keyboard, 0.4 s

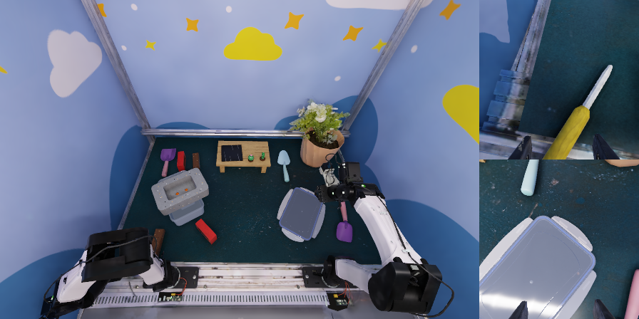R 364 717 410, -8 87 49, 98 -1 18, 48. L -446 823 174, -11 71 70, 99 0 16, 46. Camera 880, 2 78 63, 100 -2 0

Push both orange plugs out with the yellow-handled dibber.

R> x1 L> f17 s3
